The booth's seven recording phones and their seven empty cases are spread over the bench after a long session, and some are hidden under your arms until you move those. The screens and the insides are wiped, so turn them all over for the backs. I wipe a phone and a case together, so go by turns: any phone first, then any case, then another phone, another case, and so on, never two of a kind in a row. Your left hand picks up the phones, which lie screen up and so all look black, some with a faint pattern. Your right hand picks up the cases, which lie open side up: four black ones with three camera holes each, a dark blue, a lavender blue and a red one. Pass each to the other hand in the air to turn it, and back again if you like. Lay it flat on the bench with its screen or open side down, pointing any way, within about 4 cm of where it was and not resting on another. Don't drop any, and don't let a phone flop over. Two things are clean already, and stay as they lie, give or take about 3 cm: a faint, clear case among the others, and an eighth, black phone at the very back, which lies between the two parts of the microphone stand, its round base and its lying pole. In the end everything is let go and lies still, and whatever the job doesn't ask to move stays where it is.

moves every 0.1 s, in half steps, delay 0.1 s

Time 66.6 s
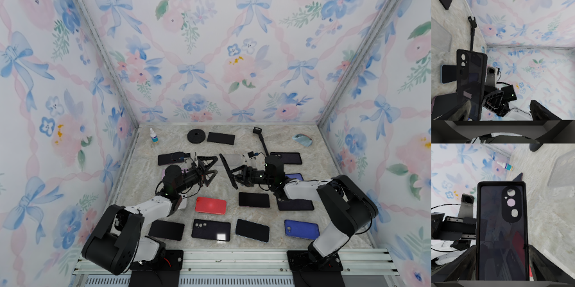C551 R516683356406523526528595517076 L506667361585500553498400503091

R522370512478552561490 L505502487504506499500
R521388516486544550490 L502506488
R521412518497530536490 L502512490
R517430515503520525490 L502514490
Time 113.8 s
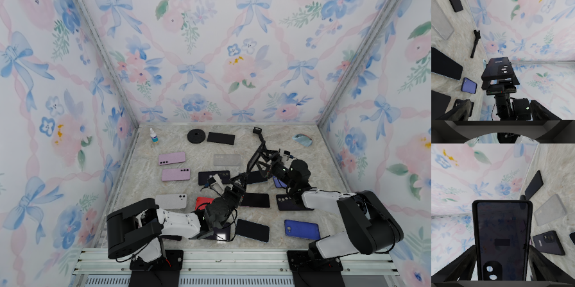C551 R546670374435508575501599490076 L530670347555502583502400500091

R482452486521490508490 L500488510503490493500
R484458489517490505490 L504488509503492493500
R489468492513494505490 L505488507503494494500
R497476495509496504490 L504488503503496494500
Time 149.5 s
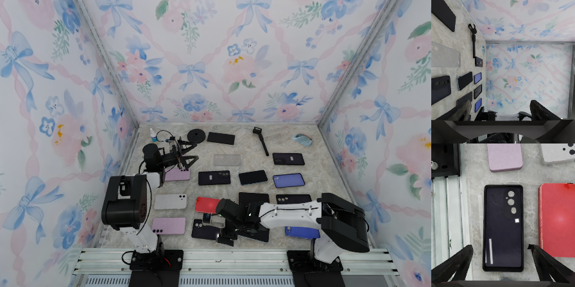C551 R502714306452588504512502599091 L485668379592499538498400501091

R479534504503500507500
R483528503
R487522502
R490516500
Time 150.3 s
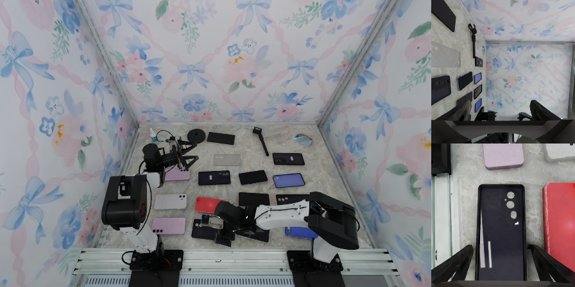C551 R500717307450586506512501599091 L485668379592499538498400501091

hold
hold
hold
hold
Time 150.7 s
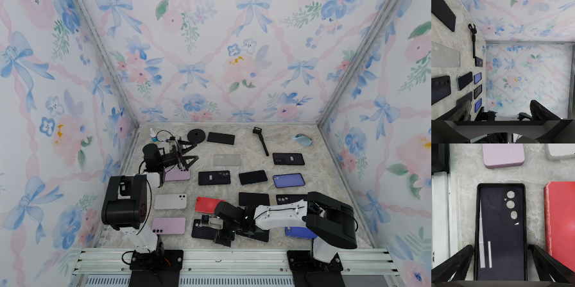C551 R499718307450586506513501599091 L485668379592499538498400501091

R500500500500500500460
R500502500500500500460
R500502500500500500460
R500502500498500500460
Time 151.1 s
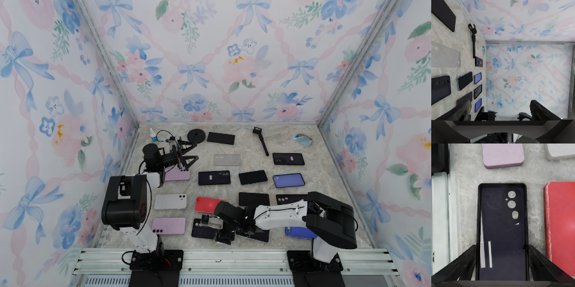C551 R499718307450586506513501599076 L485668379592499538498400501091

R500502498500500500460
R500486498
R500472498
R502434502498502502490
R503396507495504503490
R506368523484516519490
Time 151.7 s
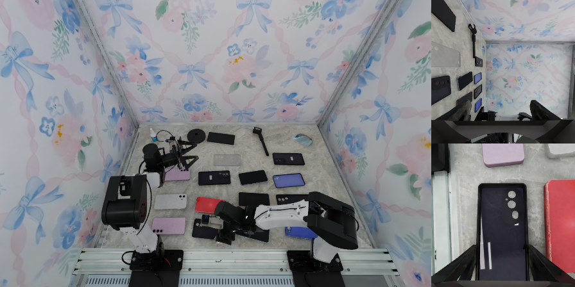C551 R500716306451587505513501599076 L485668379592499538498400501091

R507358540475526536490
R522372557458538549490
R527384562447544557490
R528396558439546566490
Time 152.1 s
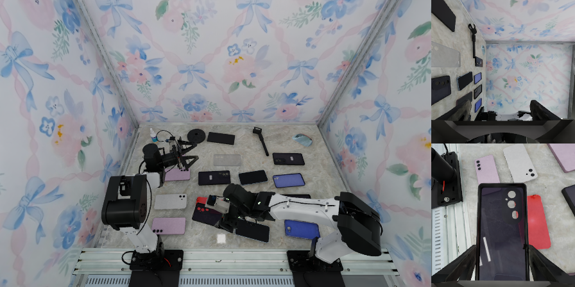C551 R502698316438578506529516595076 L485668379592499538498400501091

R520392557440548572490
R512386557440548578490 L510488492
R508378565444548583490 L519476483500498498500
R509378571445548585490 L545450458500494498500
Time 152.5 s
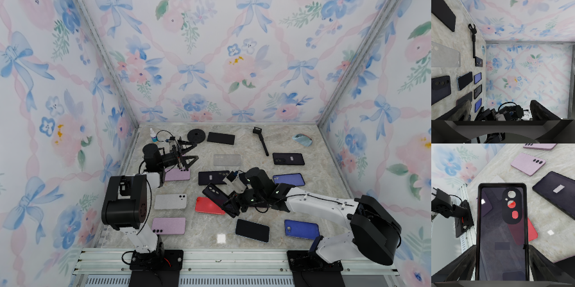C551 R509688328420559508546553571076 L485668379592499538498400501091

R511380573449550586490 L568428433500490498500
R512384576451550586490 L590444413500486498500
R515384580453552587490 L592480413498482500500
R521388585455554585490 L578542429490478500500
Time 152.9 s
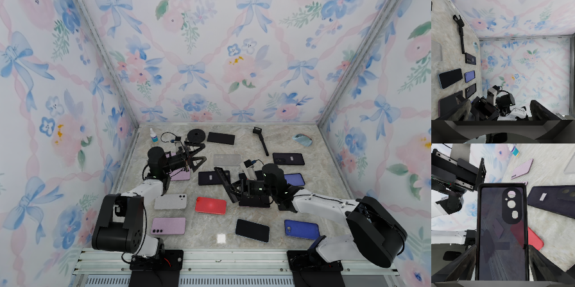C551 R514678342408530525537588531076 L499656365592495539497400494091

R524400588456554583490 L565578447486474501500
R524412578464548573490 L538566473492476500500
R524418568472542562490 L516534489500478500500
R520428546485530546490 L501500506507484497500
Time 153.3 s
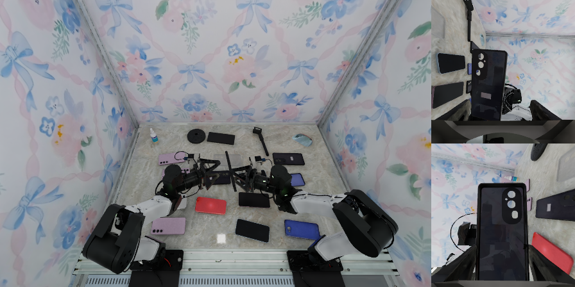C551 R517672352410512541515599503076 L508668356590501544499400504091

R514440531496520532490 L497492507507488497500
R511456518503512519490 L498496502505494497500
R508468512506508511490
R506472509507506507490 L501502494
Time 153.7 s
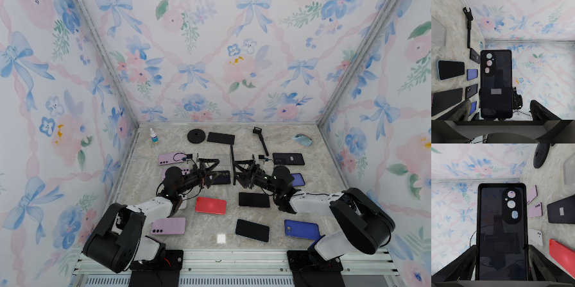C551 R518667356413504549502600495076 L507667358587499549498400501091

R507474507509506506490 L503502493
R505478505507504505490 L503502494
R503482505507502503490 L503500494
R504486503
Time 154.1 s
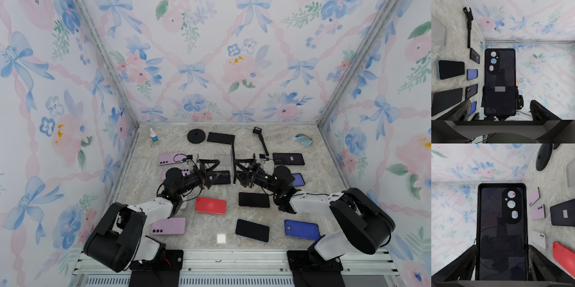C551 R519666357414501551499600497076 L508668358587498550498400501091

R502492500
R500494498
R498496498
R498496498
R498496498
R498496498
R498496498
R498496498
R498496498
hold
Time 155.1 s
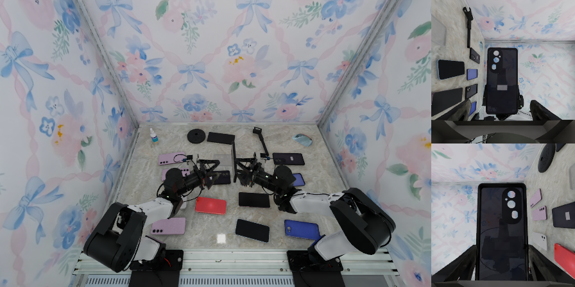C551 R519665358414499551498600498076 L508668357587498550497400501091

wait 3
L509498508
L519498516502498500500
L542496536
L559492556504494501500
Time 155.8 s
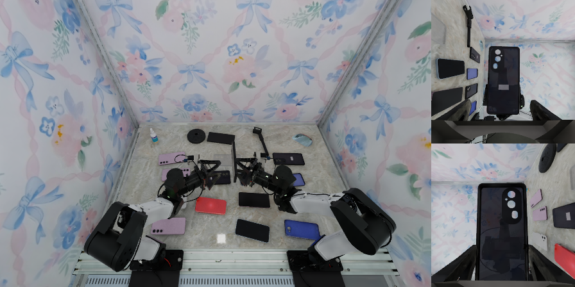C551 R519664357414499551498600499076 L509669357587499549498400501091

L556484561506494499500
L543482553508492500500
L520486536506492499500
L510488524506494499500
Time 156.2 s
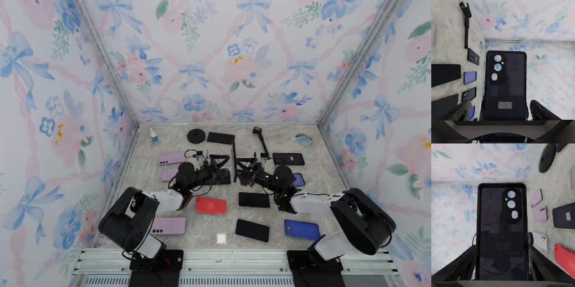C551 R519664357414499551498600499076 L518669364587499550498400502091

L503492517506496499500
L503492515
L504494513
L504492513
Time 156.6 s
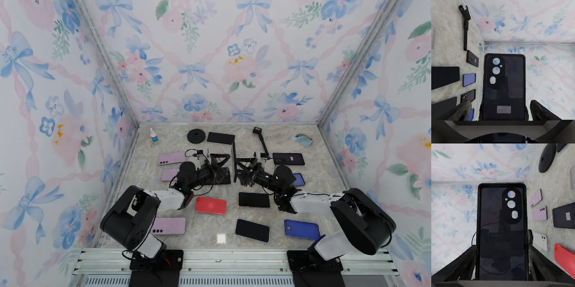C551 R519664357414499551498600499076 L518668365586498551498400501091

L513492519
L518494522
L526496525
L528500524
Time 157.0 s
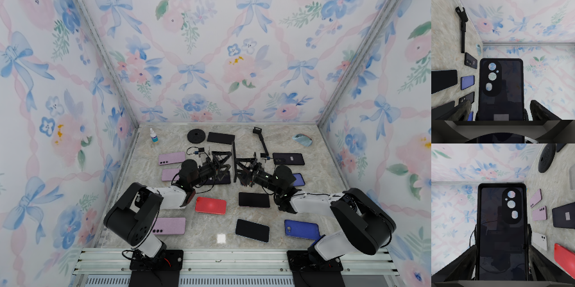C551 R519664357414499551499600499076 L520667368586497551497400499091

L519500516
L509502508
L502504502
L500504500
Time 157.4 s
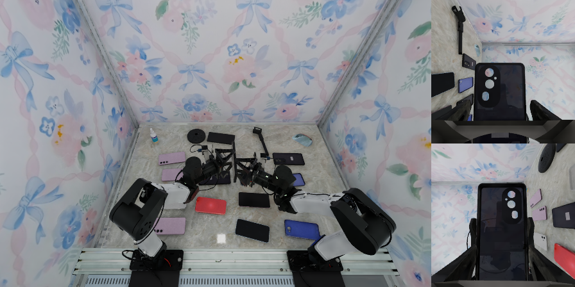C551 R519664357414499551499600499076 L523667370586497552497400499091

L502504500
L502504500
L502504500
L502504500
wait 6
L500504500498500502460
L500502500498500502460
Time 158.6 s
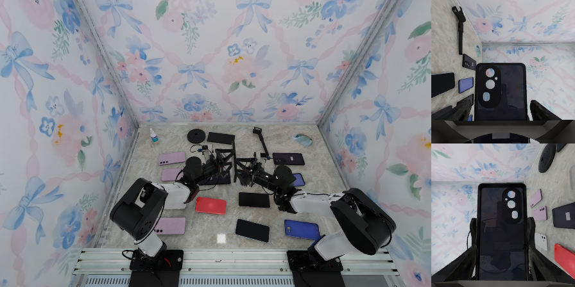C551 R519664358414499551499600499076 L523667370586497552498400498084

L498502500498500502460
L498502500498500502460
L498502500498500500460
R500500500500500500516
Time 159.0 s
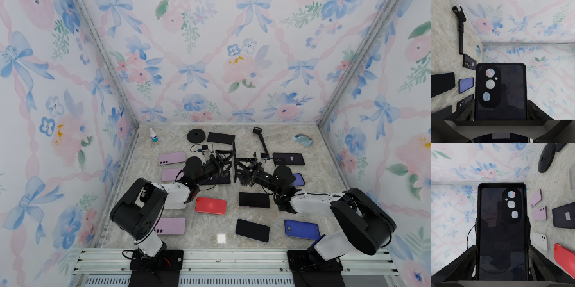C551 R519664358414499551498600498076 L523667371586497551498400499076

R502500500500500500516
R508500500500500500515
R515500497 L498496498
R545502490 L498496491507504503490
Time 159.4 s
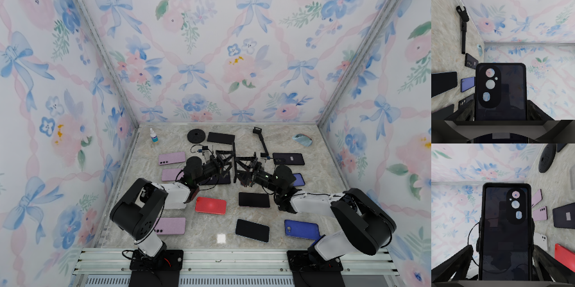C551 R519664358414499551498600499091 L523669370586499551499400501076

R572506485 L495502483513510507490
R585508479 L489518459527524521490
R578514474 L486532436539536532490
R546524474494494497500 L475546416549548542490
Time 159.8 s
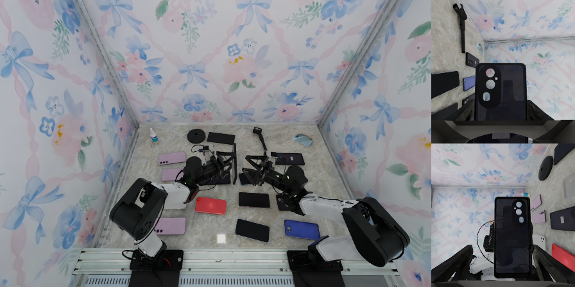C551 R532661357416496554497600502091 L523671367589502545506400492076

R523530478493492497500 L474548401556556547490
R505530483491492496500 L475552394561564552490
R503534486491496496500 L476558388563566555490
R504532491491498496500 L475570385561568556490
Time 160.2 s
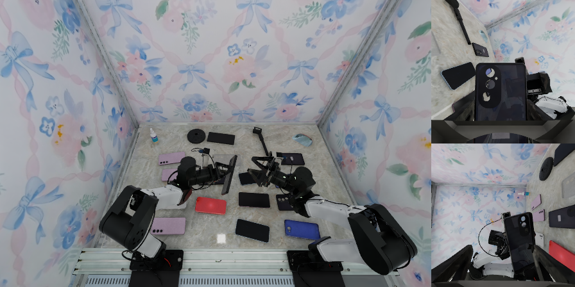C551 R534660355415496552497600503091 L519677356595513527522409466076

R505532493491498496500 L472574387559568556490
R505530493490498498500 L470570391559568556490
R505528495490500498500 L466568390559568554490
R501520496492500499500 L465568385557568555490
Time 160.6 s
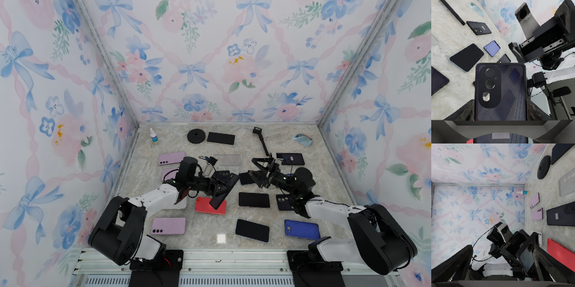C551 R535663354414498551498600501091 L515688340592539504530435430076

R500510500 L463570385557568555490
R500506502 L460570391558566558490
R500506502 L456568400558564558490
R500504502 L456564408559560556490
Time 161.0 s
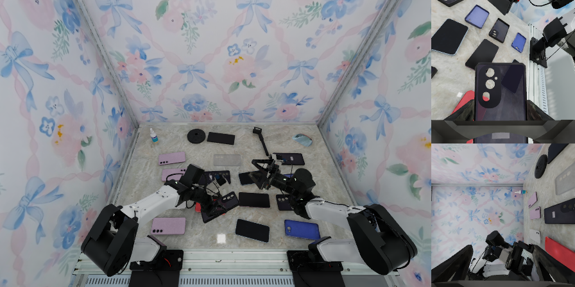C551 R535664354414498551498600500091 L511697325579561491519462410076

R500504502 L453566414557556555490
R500504502 L452578430546544549490
L453590444537534544490
L460596472523518531490
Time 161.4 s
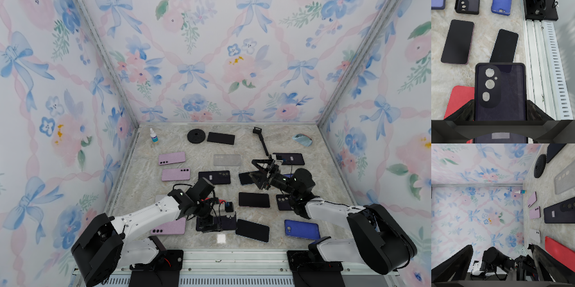C551 R535664354414499551498600498091 L506706312559580490495491401076

L473592491513508519490
L489572502509502508490
L499554504
L503530505
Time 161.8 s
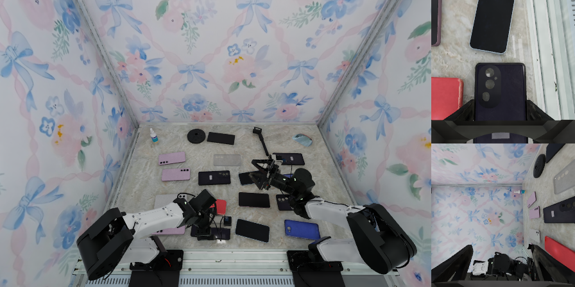C551 R535664354414499551498600498091 L501720309549587492490496401076

L504520503
L502516498
L497514493
L494514491
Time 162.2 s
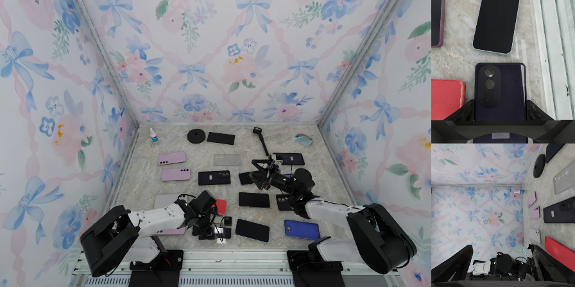C551 R535664354414499551498600498091 L503721311551586495490500400076

L492512488
L492514488
L492512488
L494510491
